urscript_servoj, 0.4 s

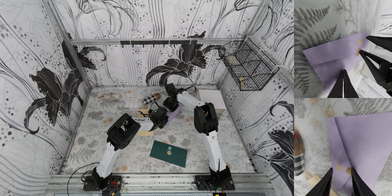R joints 22 138 115 -52 -3 63, 485 -98 27, 23 14 -96, -62 -74 -26, 44. L joints -44 126 75 7 1 -91, 397 -76 13, 52 -50 -69, 49 -49 72, 0. Camera -131 52 892, 64 1 -77, 0 -100 -2
servoj([0.3826, 2.4078, 2.0102, -0.9059, -0.0442, 1.1025]) # right
rq_move(132) # right
servoj([-0.7734, 2.2039, 1.3106, 0.1274, 0.0205, -1.5911]) # left
rq_move(255) # left

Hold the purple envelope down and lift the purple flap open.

servoj([0.3886, 2.4250, 2.0149, -0.8818, -0.0606, 1.1150]) # right
servoj([-0.7741, 2.2197, 1.3144, 0.1056, 0.0305, -1.5859]) # left
